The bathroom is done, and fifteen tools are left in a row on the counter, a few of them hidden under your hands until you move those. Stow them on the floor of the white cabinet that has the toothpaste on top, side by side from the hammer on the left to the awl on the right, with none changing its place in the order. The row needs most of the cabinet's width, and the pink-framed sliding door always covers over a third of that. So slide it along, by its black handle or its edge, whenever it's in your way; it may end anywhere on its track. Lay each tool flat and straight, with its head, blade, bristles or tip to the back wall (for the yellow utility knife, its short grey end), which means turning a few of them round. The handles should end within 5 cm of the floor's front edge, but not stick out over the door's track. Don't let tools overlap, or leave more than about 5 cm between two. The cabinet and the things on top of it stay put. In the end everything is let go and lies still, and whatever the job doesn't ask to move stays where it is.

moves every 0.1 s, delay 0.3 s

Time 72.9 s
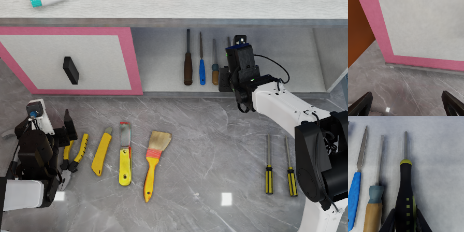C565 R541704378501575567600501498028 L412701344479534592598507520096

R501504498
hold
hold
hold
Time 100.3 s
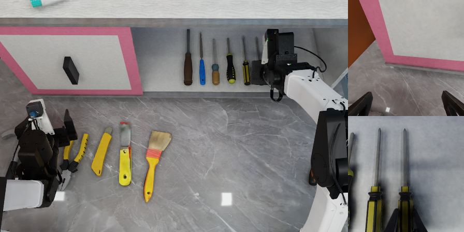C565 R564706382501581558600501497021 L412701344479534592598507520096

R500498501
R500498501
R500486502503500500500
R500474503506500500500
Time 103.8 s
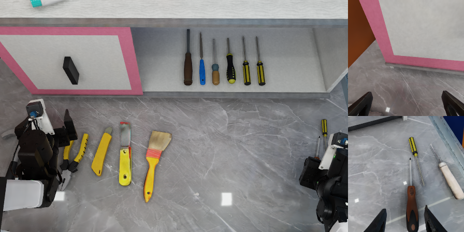C565 R592706308523576560593500464053 L412701344479534592598507520096

R500511497501497501500
R500505503503497500500
R501505505504497500500
R501504504504498500500
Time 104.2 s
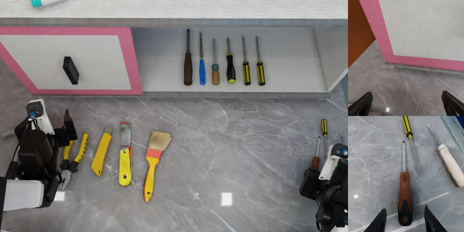C565 R593713303523580556593499464053 L412701344479534592598507520096

R501505504503498500500
R500503505503498500500
R500504506503498500500
R500503505503499500500
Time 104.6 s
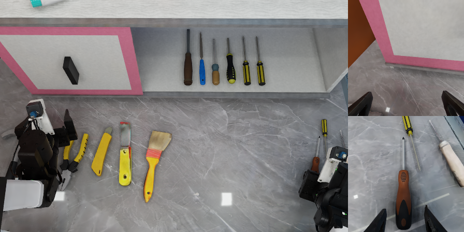C565 R594715303522579558594499465053 L412701344479534592598507520096

R501500505504499500500
R501496505504499500500
R500496504503499500500
R500496504
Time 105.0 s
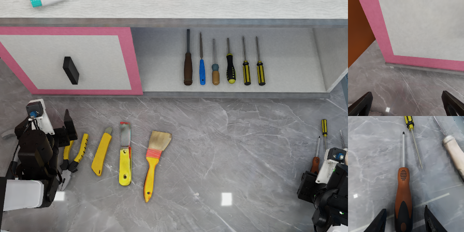C565 R594718303522579557594499465053 L412701344479534592598507520096

R500496503
R500497503
R500498502
R499499501
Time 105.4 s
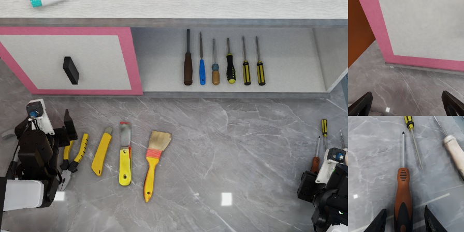C565 R594718303522579558594499465053 L412701344479534592598507520096

hold
hold
hold
hold
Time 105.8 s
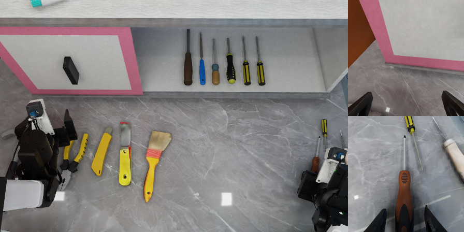C565 R594718304521578559594500466053 L412701344479534592598507520096

R500501499499500500460
R500501499499500500460
R500501500499500500473
R500501499499500500486
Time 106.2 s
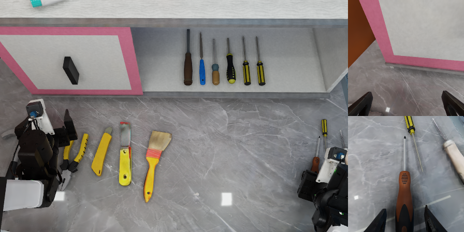C565 R594718304521577559594500466044 L412701344479534592598507520096

R500501499500500500486
R500500500500500500486
R500493499
R500485499
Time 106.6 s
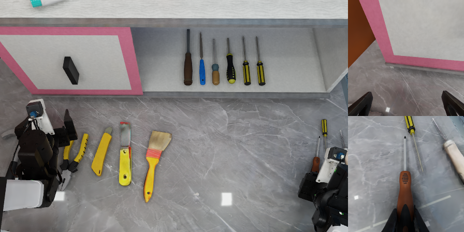C565 R594718304521577559594500466023 L412701344479534592598507520096

R500473501
R500463504
R499459508
R497462508
R495468511
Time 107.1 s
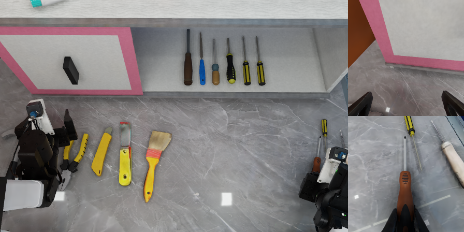C565 R594714304521578559594500466023 L412701344479534592598507520096

R495470513498502501490
R499478510498503501490
R501487504499504500490
R503493500499504500490
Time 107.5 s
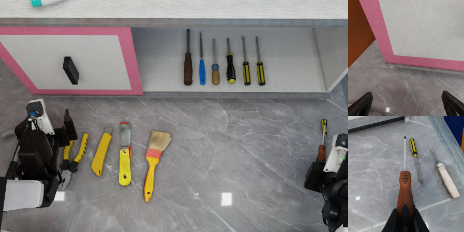C565 R592701309519576562595501469023 L412701344479534592598507520096

R503493500501503499490
R503492502502503499490
R503491503502502499490
R502491503
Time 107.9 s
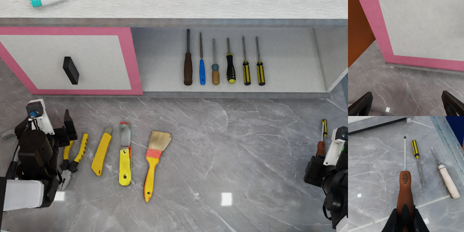C565 R591700309519579558595501468023 L412701344479534592598507520096

R502492503
R501495502
hold
hold
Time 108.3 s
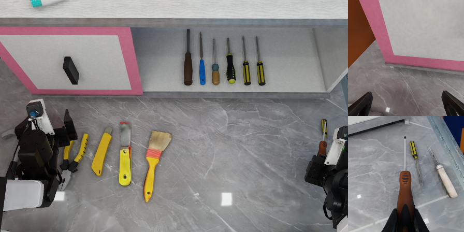C565 R592699310520579558594501466023 L412701344479534592598507520096

hold
R497500510500499500490
R494499521500497500490
R491499533501495500490
R492497541502495500490
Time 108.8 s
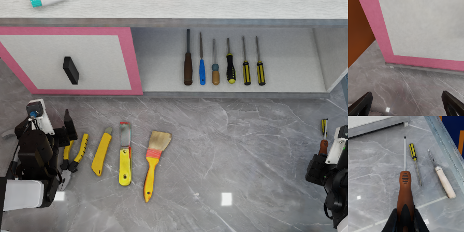C565 R592698310521578559594501466023 L412701344479534592598507520096

R493496545504496499490
R493492547506496499490
R493492549506496499490
R492493548505495499490
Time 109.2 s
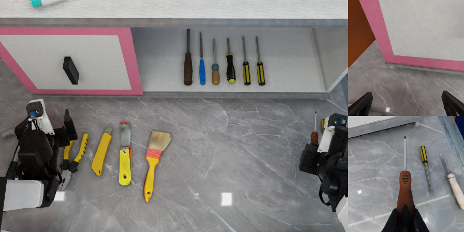C565 R588700318516581556596500472023 L412701344479534592598507520096

R492495547505495499490
R491495546504495499490
R491496545504495500490
R490497545503494500490
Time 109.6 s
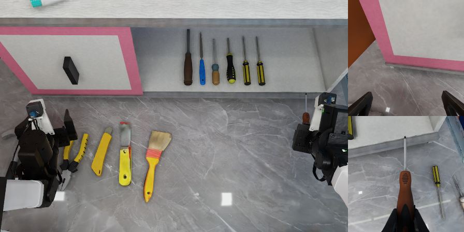C565 R585699331513580558597500477023 L412701344479534592598507520096

R490498544503494500490
R488500543502493500490
R487501543502492500490
R487501542502492500490
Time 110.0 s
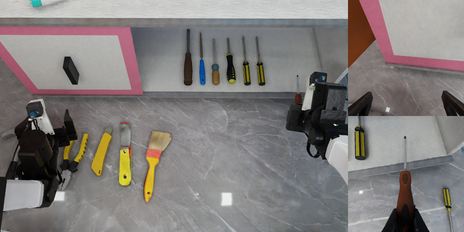C565 R583698345511579560598500482023 L412701344479534592598507520096

R487502541501492500490
R486502539501492500490
R487505536500491501490
R487509530499490501490
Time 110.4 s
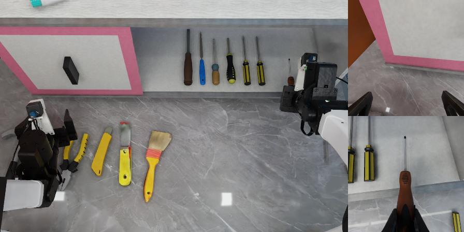C565 R580697358508579561599500487023 L412701344479534592598507520096

R491511518498492501490
R492517512497493501490
R492519510497495501490
R492519510498496501490
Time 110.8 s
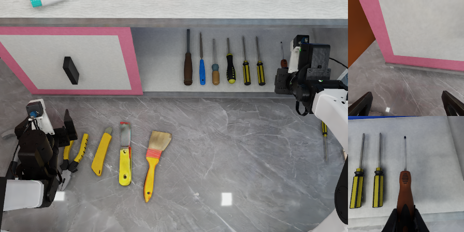C565 R577696371505577564600500493023 L412701344479534592598507520096

R493520508498496501490
R494518507499497501490
R496515508
R496513509
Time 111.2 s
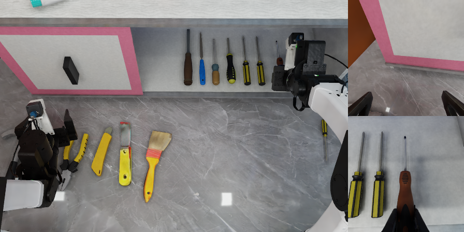C565 R576700374503578562600500495023 L412701344479534592598507520096

R496512508502497501490
R496513508502497501490
R496514507501497501490
R496515505
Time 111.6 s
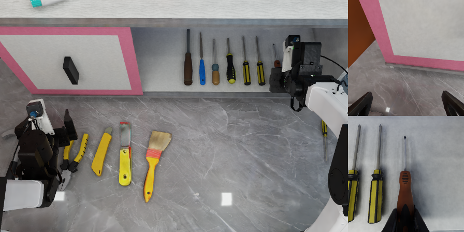C565 R575702374503579561600500495023 L412701344479534592598507520096

R496513503
R496510503
R496508503
R497508503
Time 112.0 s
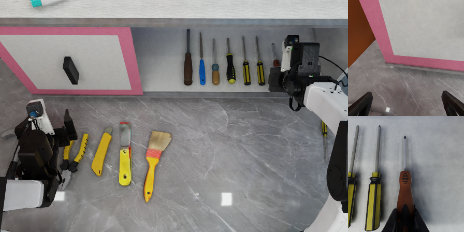C565 R575704376503579562600500495023 L412701344479534592598507520096

R496508502
R497508501
R498505500
R499504499
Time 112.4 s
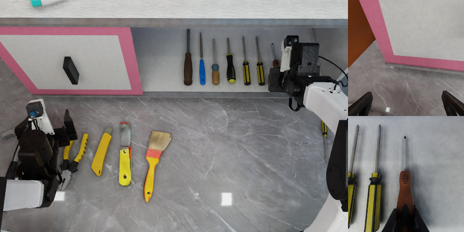C565 R575705376502578562600500496023 L412701344479534592598507520096

R500503498
R501503498
R501504497
R501504497
